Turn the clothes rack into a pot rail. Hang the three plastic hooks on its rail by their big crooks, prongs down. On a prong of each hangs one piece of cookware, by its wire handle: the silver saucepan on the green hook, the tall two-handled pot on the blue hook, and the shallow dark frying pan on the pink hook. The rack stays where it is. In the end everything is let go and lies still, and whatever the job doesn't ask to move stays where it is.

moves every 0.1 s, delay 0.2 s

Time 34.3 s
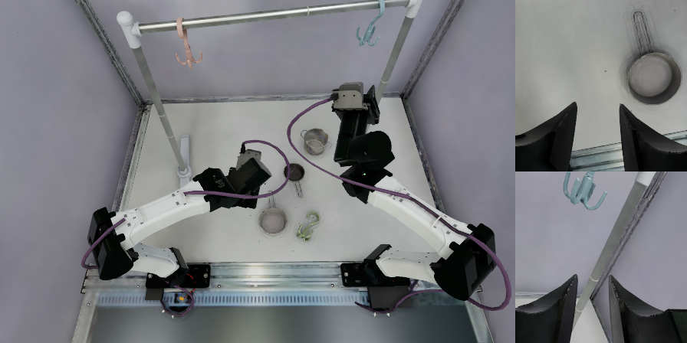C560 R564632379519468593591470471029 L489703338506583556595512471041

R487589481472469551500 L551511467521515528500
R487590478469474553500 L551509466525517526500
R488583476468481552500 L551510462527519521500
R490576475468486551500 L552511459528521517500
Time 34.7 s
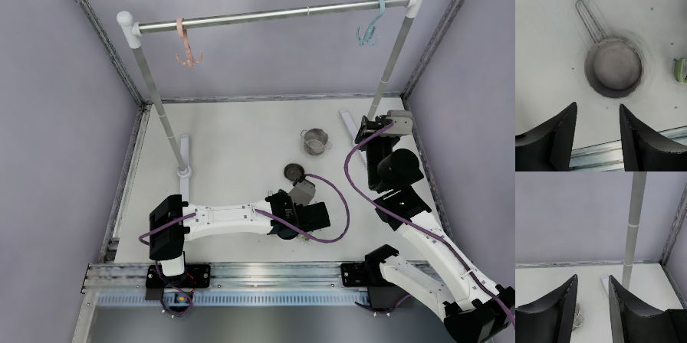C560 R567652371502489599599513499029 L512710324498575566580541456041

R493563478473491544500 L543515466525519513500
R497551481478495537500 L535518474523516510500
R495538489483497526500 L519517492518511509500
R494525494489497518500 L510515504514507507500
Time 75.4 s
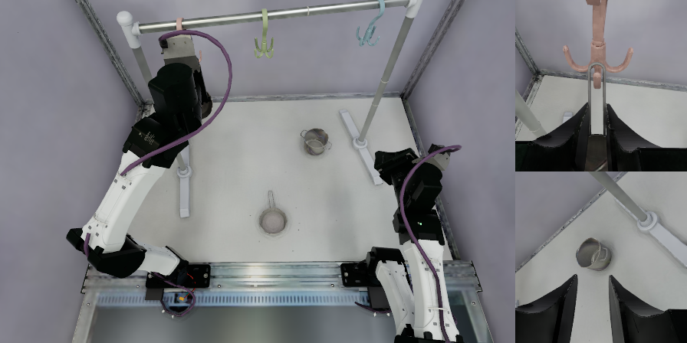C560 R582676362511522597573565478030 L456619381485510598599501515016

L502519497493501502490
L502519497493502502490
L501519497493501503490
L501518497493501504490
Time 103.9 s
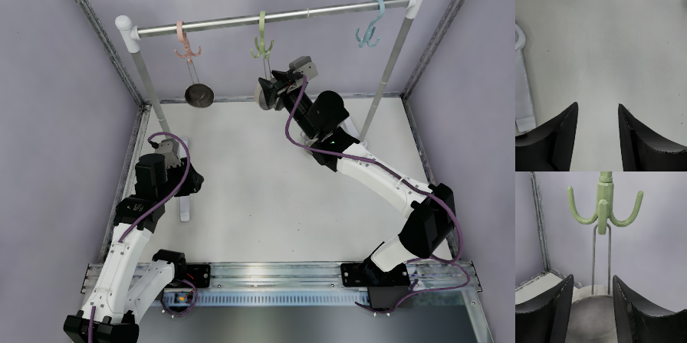C560 R501630391442470576580496559037 L447689350524558578594467495039

R530536476493496490500
R539551486489497485486
R542565495485498481486
R541578505481498478490
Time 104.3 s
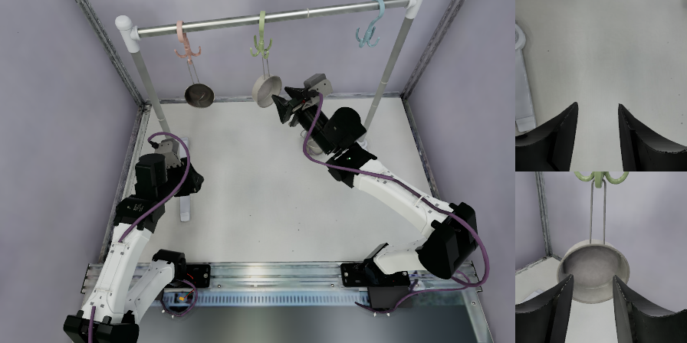C560 R512637383440476576579493561034 L447689350524558578594467495039

R539587510478498477500
R534592515475497477500
R532594517473497479500
R525594522471496482500
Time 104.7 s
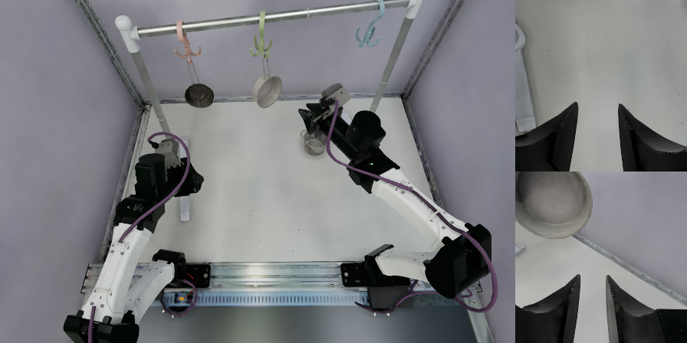C560 R528657386440500580579487560024 L447689350524558578594467495039

R520598527468497483500
R511595534469497486500
R505581539473497490500
R499565539480497494500
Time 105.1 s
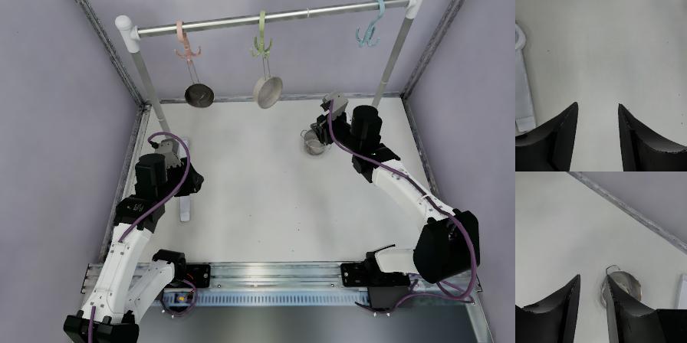C560 R537685394443533575578491562024 L447689350524558578594467495039

R496558537485497496500
R494550525489497498500
R494544516492498499500
R495529509496498500500
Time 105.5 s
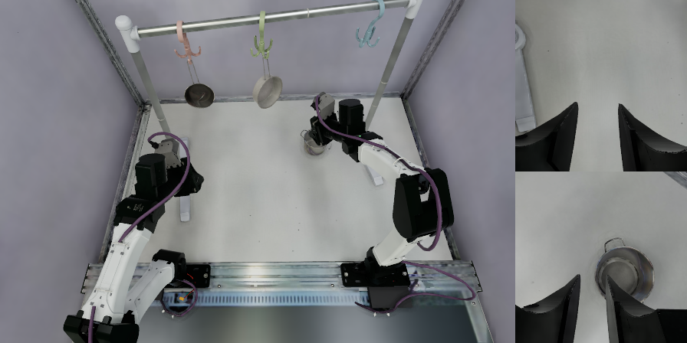C560 R537707404445551566577499564024 L447689350524558578594467495039

R496516508
R496508507
R497508506
R498510504
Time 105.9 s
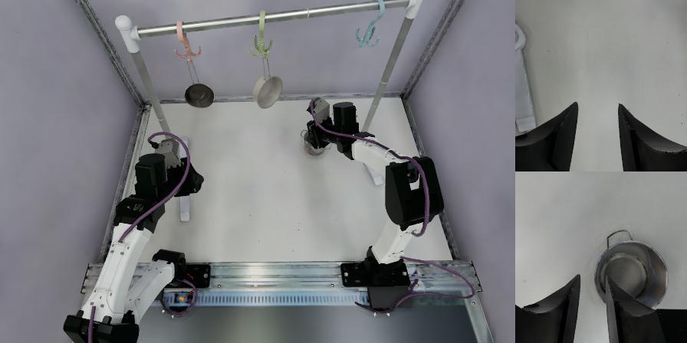C560 R537712405445553565576500564024 L447689350524558578594467495039

R498511503
R498512502
R498512502
R499511502
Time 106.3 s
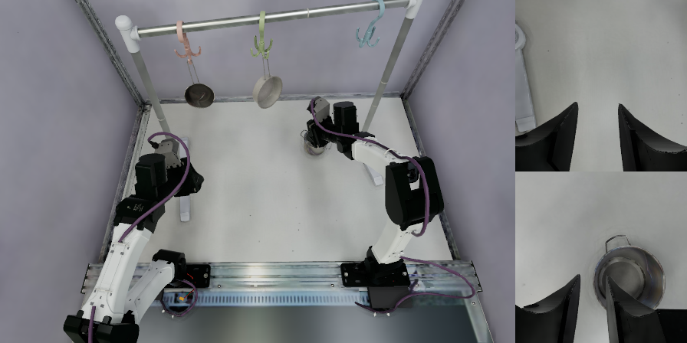C560 R536712406445552565576500565024 L447689350524558578594467495039

R499506501
hold
R500497501
R500497501
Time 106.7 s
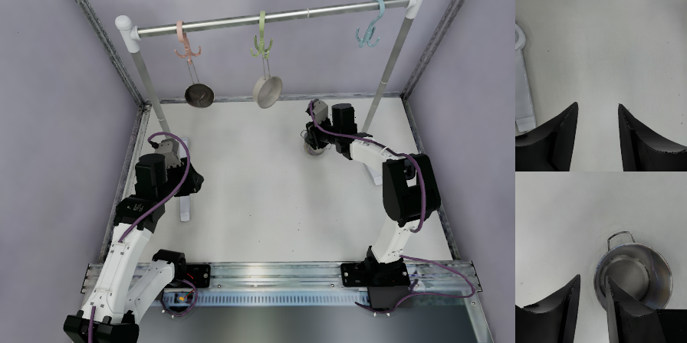C560 R536715406444554563576501565024 L447689350524558578594467495039

R500497501
R500498501
R500498501
R500498501
R500498501
R500498501
R500498501
R500498501
R500498501
R500498501
hold
R500498501
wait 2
R499501504501502500500
R499504508503503500500
R498514509503503500500
R497526508502503500500
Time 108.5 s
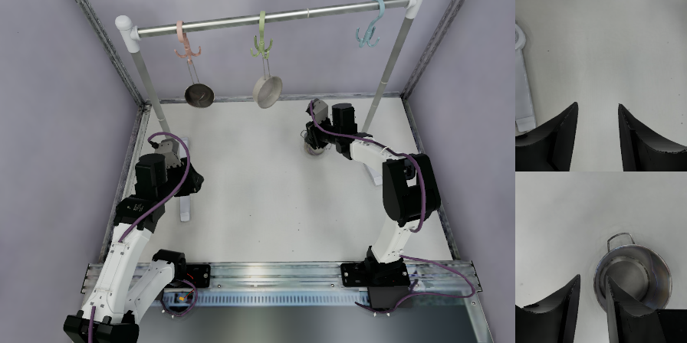C560 R536715407444553564576501565024 L447689350524558578594467495039

R497535503499503500500
R497540498496502499500
R499535494496502499500
R499527494496502499500
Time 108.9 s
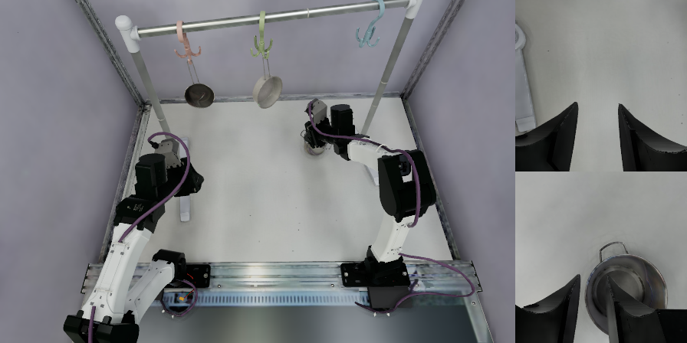C560 R536720410445551566576499565024 L447689350524558578594467495039

R499520493497502500500
R499516493497502500500
R499516493497502500500
R499517491496502500500
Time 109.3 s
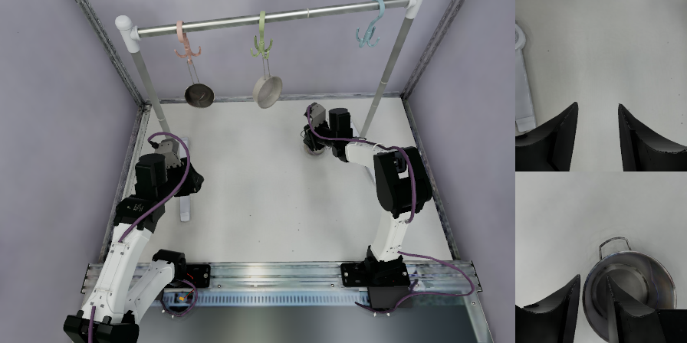C560 R536722411445551566577499564024 L447689350524558578594467495039

R500518491496502499500
R500518490495502499500
R499516492496501499500
R498509495
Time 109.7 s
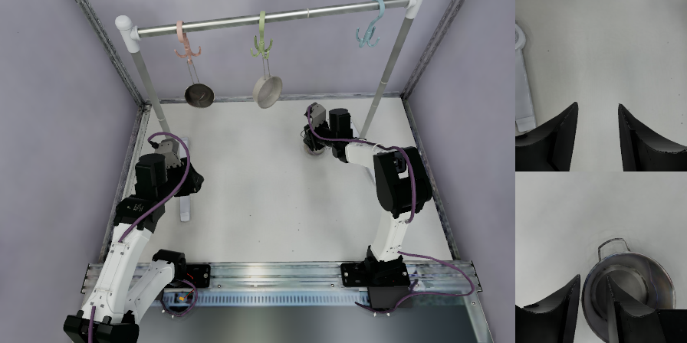C560 R536724410446552566577499563024 L447689350524558578594467495039

R497503497
R498499499
R499498500
hold
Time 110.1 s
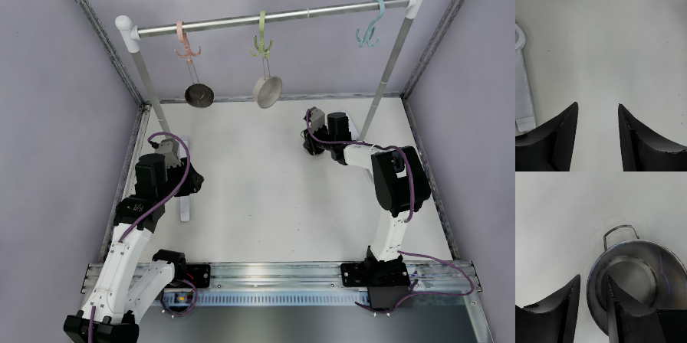C560 R536727408447554565578500563024 L447689350524558578594467495039

hold
R500499500500500500476
R500499500500500500476
R500499500500500500485
R500499500500500500494
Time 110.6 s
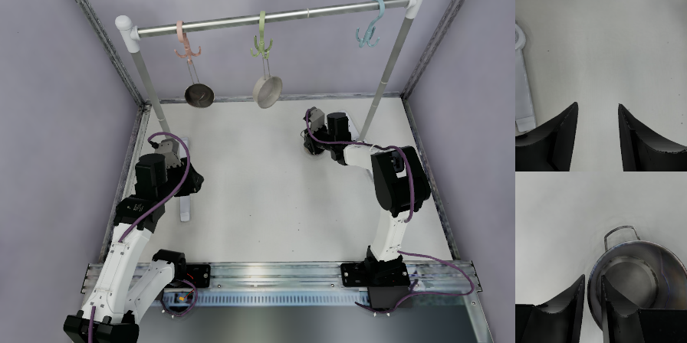C560 R536727409447554566578500563007 L447689350524558578594467495039

R500499500500500500494
R500499500500500500494
R500495496498500500494
R501490492496500500494
R505471488496501502494
R509453485497501504494
R518430480500503506494
R524411480506504509494
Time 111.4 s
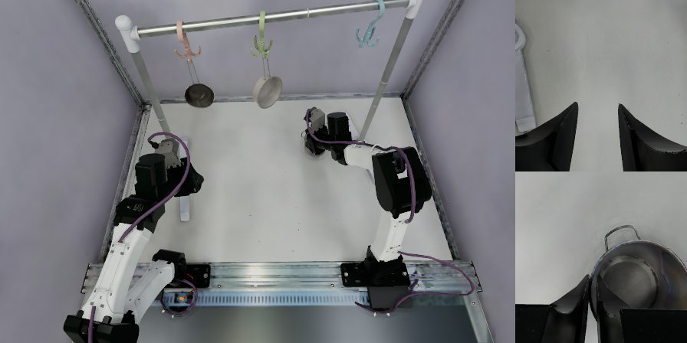C560 R536725405447557563578503562007 L447689350524558578594467495039

R532401479509505510494
R536402476509505510494
R535410472507504509494
R532415470505504509494
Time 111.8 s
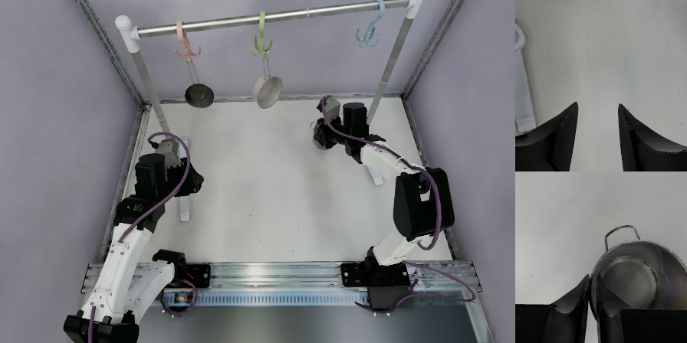C560 R544699400447547571581504558007 L447689350524558578594467495039

R531410472507503509494
R531404472509503508494
R531401471510502508494
R530403469510501507494
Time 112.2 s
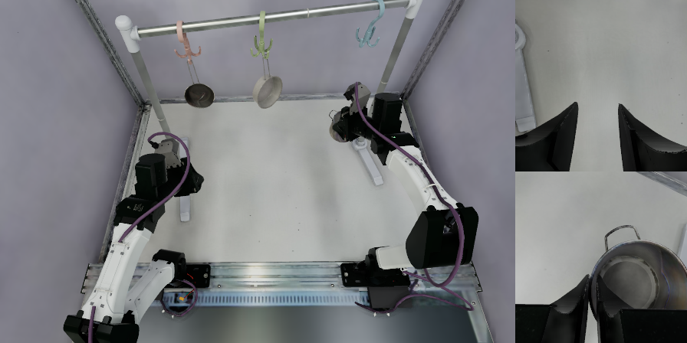C560 R555676393449540576584508553007 L447689350524558578594467495039

R529406467509501506494
R528409465508500505494
R529410466509502504494
R530411467510503503494
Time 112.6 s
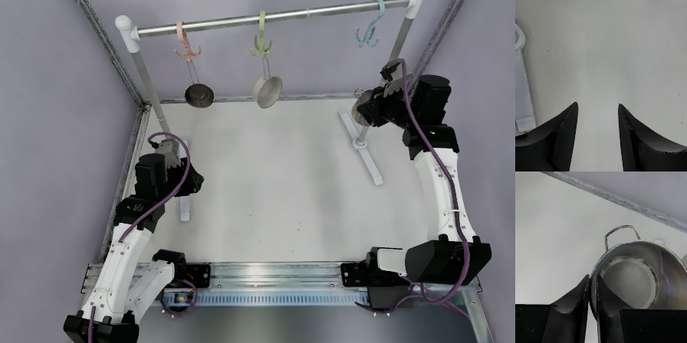C560 R567648387451528583587507549007 L447689350524558578594467495039

R526421477509504502494
R522433488506505501494
R505452505503503501494
R493466515501501501494
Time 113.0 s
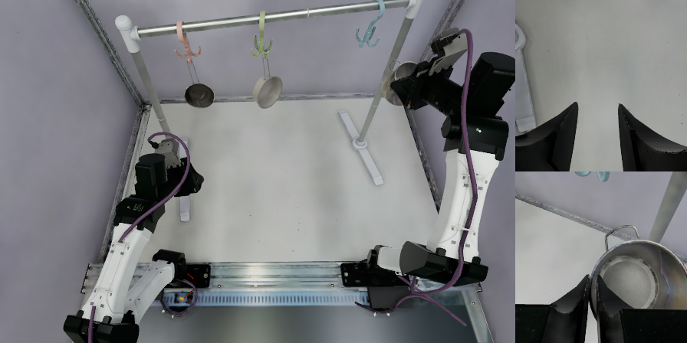C560 R577620380457515589590501543007 L447689350524558578594467495039

R483479520501500501494
R479484522502499500494
R482491519
R486494517503502499494
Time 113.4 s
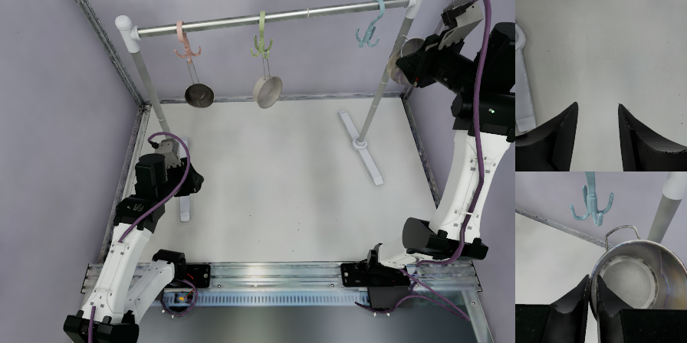C560 R572612387455515588589502545007 L447689350524558578594467495039

R490497513503502499494
R491498512504502499494
R496497511504502499494
R498497510504502499494
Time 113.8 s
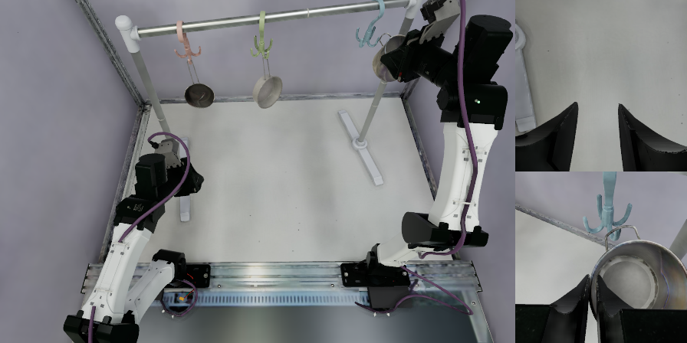C560 R566614390454516587588503547007 L447689350524558578594467495039

R501490505505502499494
R502489504505501499494
R502490504505501500494
R502490503505501500494
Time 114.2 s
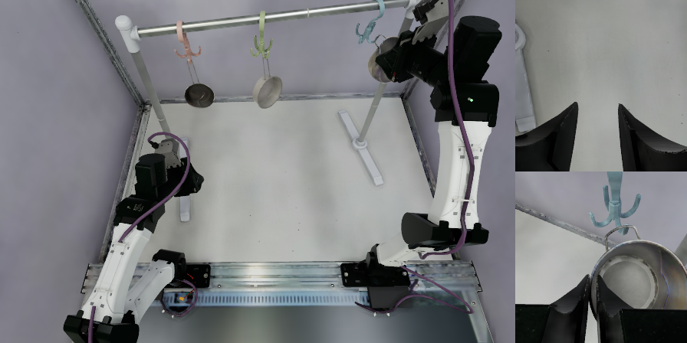C560 R566616392455518587589504545007 L447689350524558578594467495039

R502490503505501500494
R502491503505500499494
R501493502504500499494
R501495500
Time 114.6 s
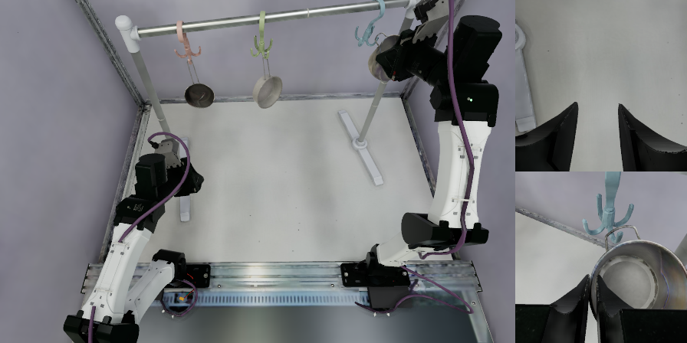C560 R566615392455515588589503545007 L447689350524558578594467495039

R500498500
R501500499
hold
hold
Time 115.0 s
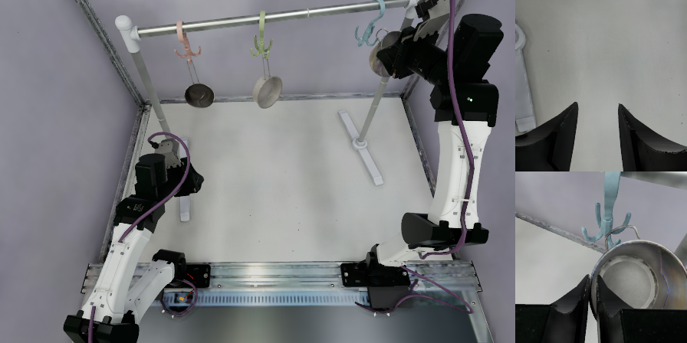C560 R566613393455513588589501545007 L447689350524558578594467495039

hold
R499499498
R499499498
R499499498
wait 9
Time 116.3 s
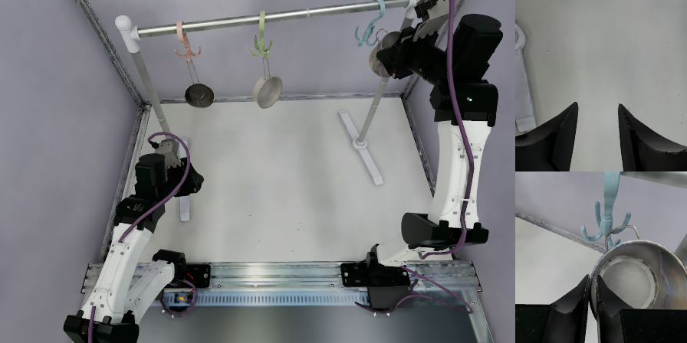C560 R566614393455514588589501545007 L447689350524558578594467495039

hold
R500498499
R500498499
hold
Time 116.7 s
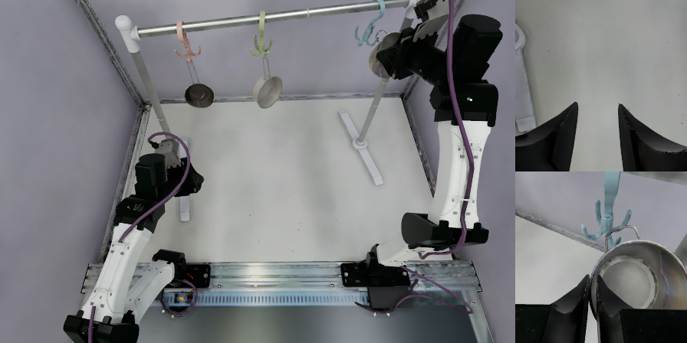C560 R566614393455514588589502545007 L447689350524558578594467495039

hold
R497498504499499504494
R494497508497498508494
R493498511497497508494
R492502514496495507494
R495514513493496504494
R498519510492498502494
R499523505491499500494
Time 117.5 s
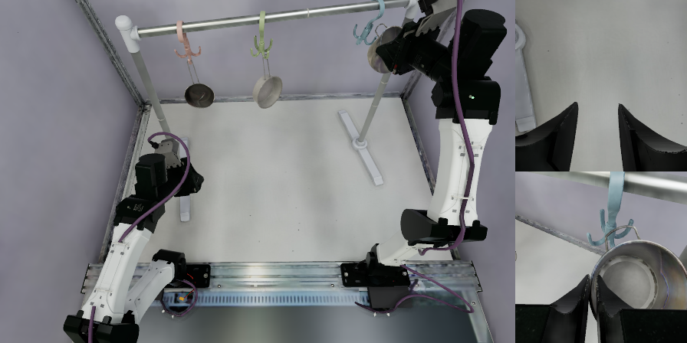C560 R564611394452511587588505548007 L447689350524558578594467495039

R500523502491500499494
R502524501491500498494
R504525501491501497494
R503522502492501497494
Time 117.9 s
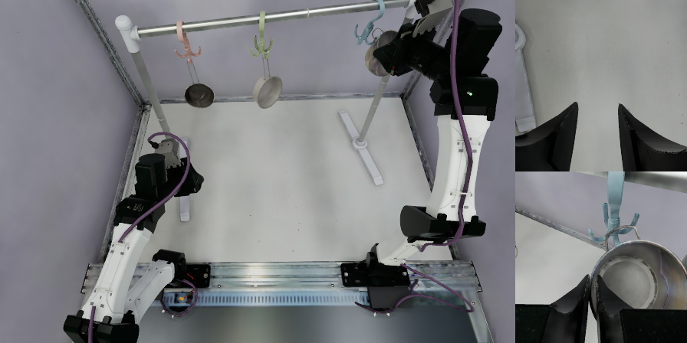C560 R564614394451516586587507548007 L447689350524558578594467495039

R502518503494501498494
R503514505495501499494
R503512506496501499494
R502511506496501500494
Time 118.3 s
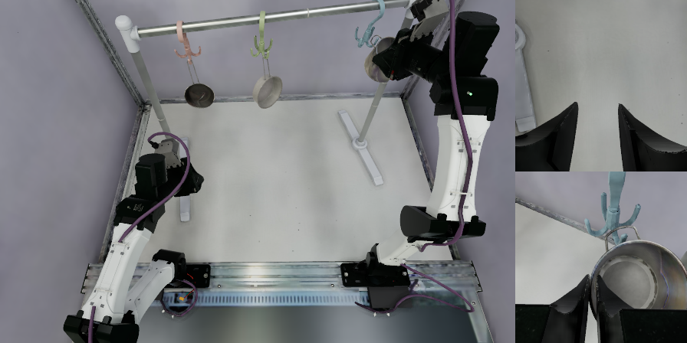C560 R564617393452520585587506548007 L447689350524558578594467495039

R502510506497501500494
R502509506
R502508506
R501507505
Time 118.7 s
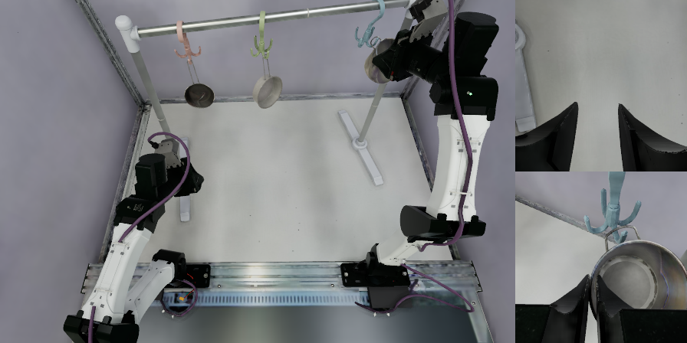C560 R564618393452521585588507548007 L447689350524558578594467495039

R501507505
R501505503
R500503501
hold
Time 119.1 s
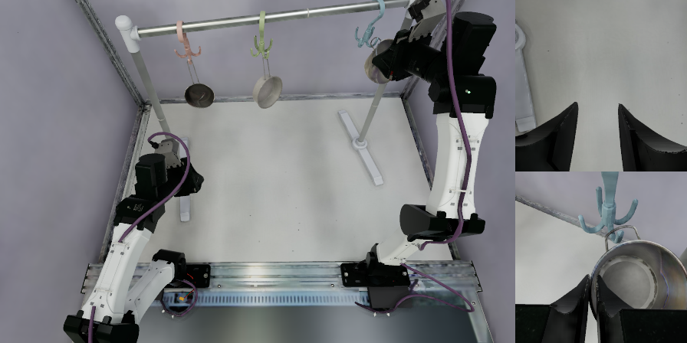C560 R565619394453523585588507547007 L447689350524558578594467495039

hold
hold
R500498499
R500498499
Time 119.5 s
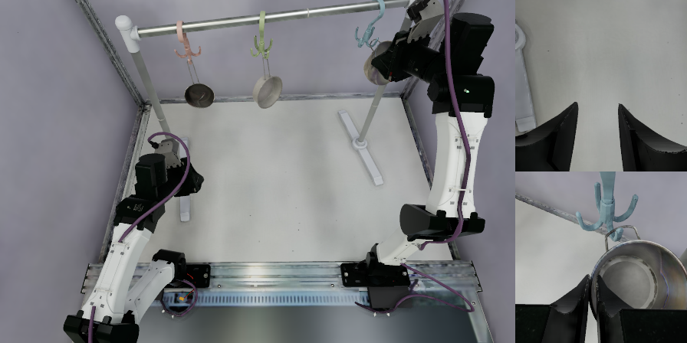C560 R565620394453524585588508547007 L447689350524558578594467495039

R500498499
R500496499
R499496499
R499496499
R499496499
R500496499
R500496499
R500497498
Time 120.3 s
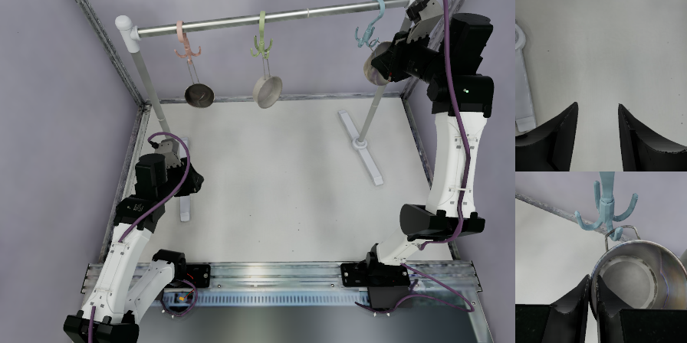C560 R565621395453524585588508547007 L447689350524558578594467495039

R500497498
R498488502507499503494
R497479504513499506494
R495482503515499509494
R493485499517499512494
R493488497518499514494
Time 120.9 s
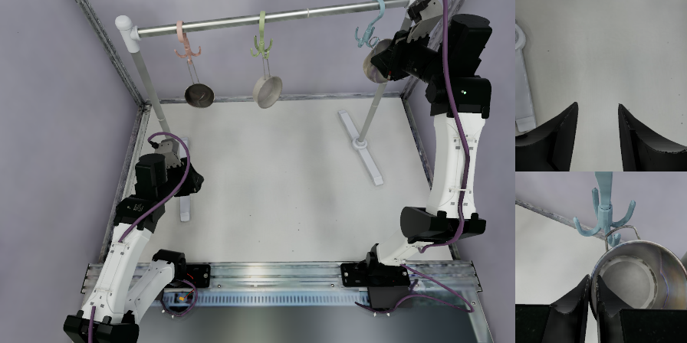C560 R564620396452517586588508547007 L447689350524558578594467495039

R493489496518499515494
R494487498519498515494
R494487500520498515494
R495488500519498515494
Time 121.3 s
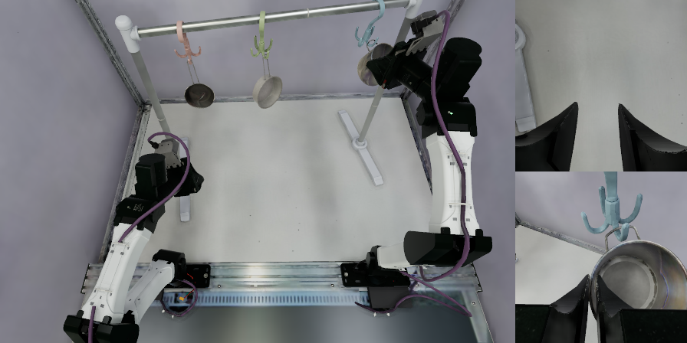C560 R563622395451501587587515548007 L447689350524558578594467495039

R497488500519499515494
R497488499519499515494
R497489498518500515494
R498494499515500514494
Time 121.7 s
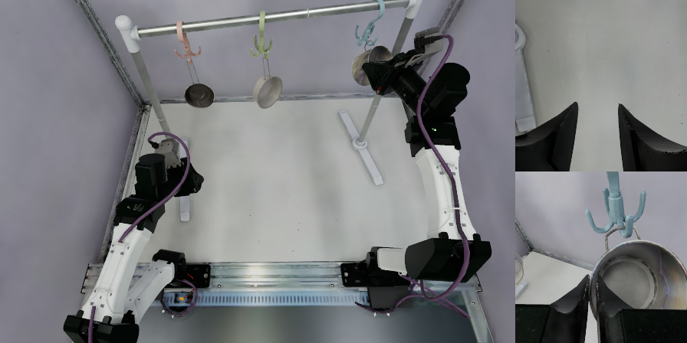C560 R561624396451483586583520552007 L447689350524558578594467495039

R498499500511501513494
R498500501508500510494
R498501501505501507494
R500500501502501505494
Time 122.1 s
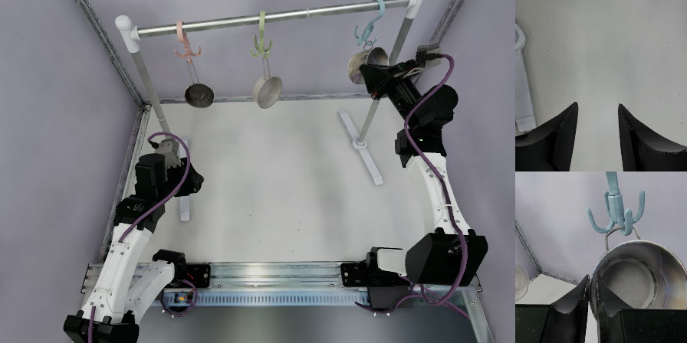C560 R560626396453468582580523555007 L447689350524558578594467495039

R501500502501502504494
R501502503500502503527
R501504503499502502527
R501506503498501502524
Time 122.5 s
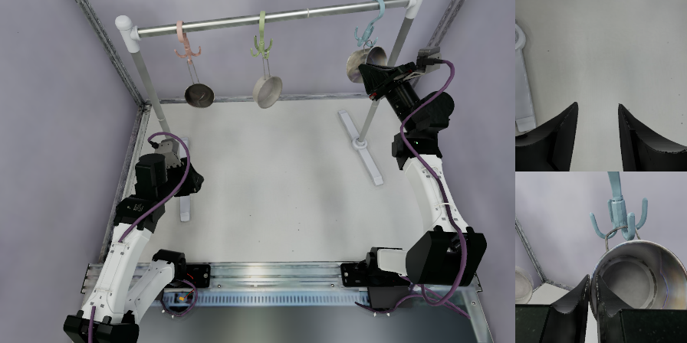C560 R560624396454464581580523556008 L447689350524558578594467495039

R501510504496501502500
R501511504495501501500
R501509504496500501500
R500507503496500500500
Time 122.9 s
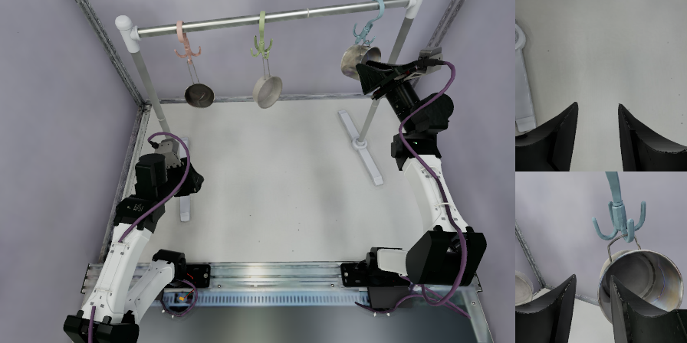C560 R560624396456462581580524555032 L447689350524558578594467495039

R501507498496498500500
R502506494495497500500
R507501485497497500500
R511495476499496499500
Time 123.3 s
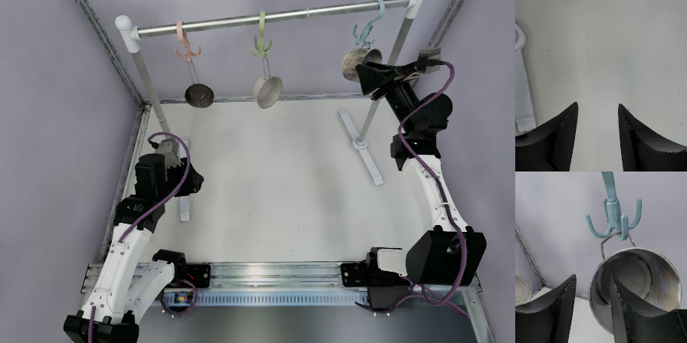C560 R560625396455464582579526555032 L447689350524558578594467495039

R517493468501497499500
R519493463502497499500
R518506462501497499500
R518515463501497498500
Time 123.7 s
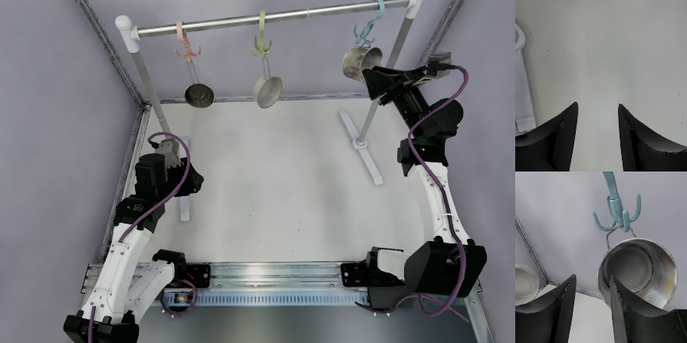C560 R565623388455463582579527555032 L447689350524558578594467495039

R517521468500498498500
R515522473500499498500
R510515481
R505509487501498498500
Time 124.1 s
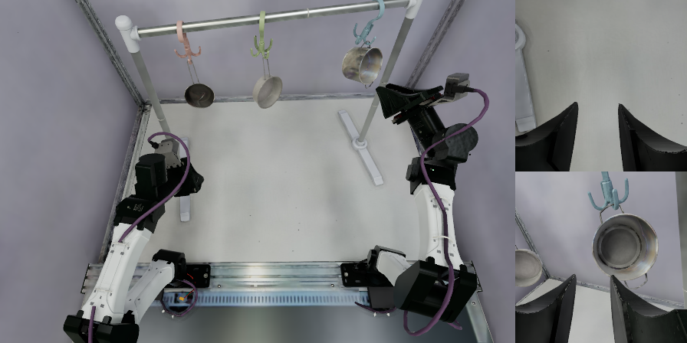C560 R572629379457464583580528553032 L447689350524558578594467495039

R502502493502498498500
R501500496502498498500
R501499497
R502499498
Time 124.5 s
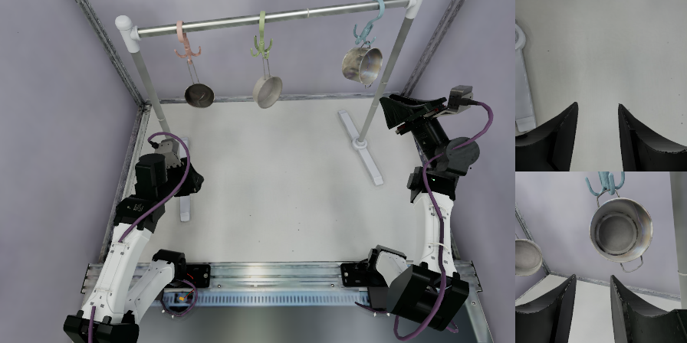C560 R573632376456464583579528554032 L447689350524558578594467495039

R502499499
R502500499
R502500500
hold
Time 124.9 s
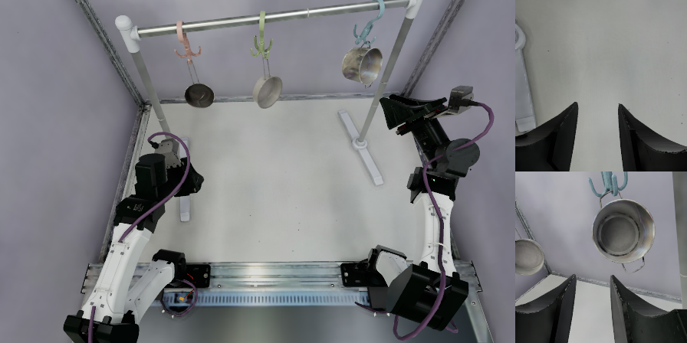C560 R573631375456464582579527555032 L447689350524558578594467495039

hold
R501502501
R501502502
R501502502
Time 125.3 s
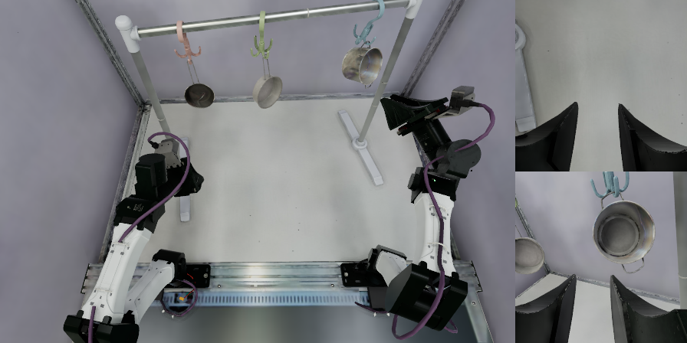C560 R573631375455463581579525555032 L447689350524558578594467495039

R501502502
hold
hold
hold
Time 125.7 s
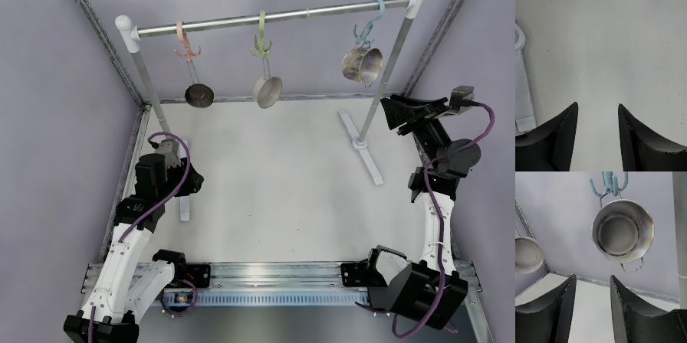C560 R574632375455464582579526555032 L447689350524558578594467495039

hold
hold
hold
hold
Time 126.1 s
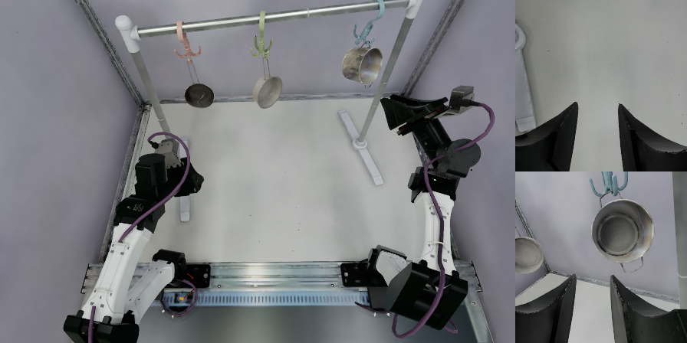C560 R574632375455464582579526555032 L447689350524558578594467495039

hold
hold
hold
hold
